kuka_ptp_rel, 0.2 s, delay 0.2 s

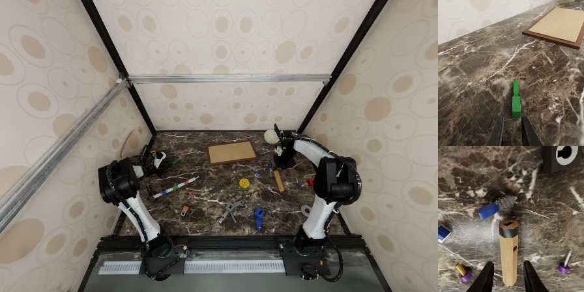R joints 2 113 87 -64 0 0, 370 -293 75, 0 0 -100, 1 -100 0, 31. L joints 29 121 61 2 62 58, 430 374 39, 64 -65 -40, -72 -69 -3, 21. Camera -55 64 799, 63 -1 -77, -1 -100 0

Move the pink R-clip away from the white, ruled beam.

R: GRIP(30.6)
L: PTP_REL {A1 1.76, A2 -5.74, A3 -1.32, A4 -5.42, A5 -1.91, A6 -0.15}
L: GRIP(37.8)
